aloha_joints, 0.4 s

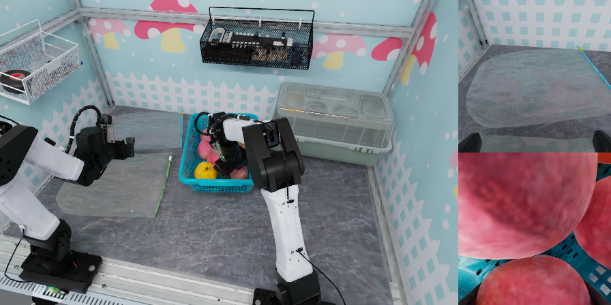R joints 33 125 94 -50 13 -19, 401 -93 36, 25 -10 -96, 74 -62 26, 76. L joints -3 87 23 46 -11 -4, 396 317 119, 94 15 -31, 15 -99 -1, 94. Camera -242 -194 744, 71 14 -69, 19 -98 0
[-0.057, 1.519, 0.399, 0.801, -0.196, -0.066, 1.00, 0.571, 2.181, 1.647, -0.867, 0.223, -0.336, 0.81]

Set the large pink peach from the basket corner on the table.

[-0.057, 1.519, 0.399, 0.801, -0.196, -0.066, 1.00, 0.572, 2.143, 1.831, -1.102, 0.227, -0.302, 0.78]
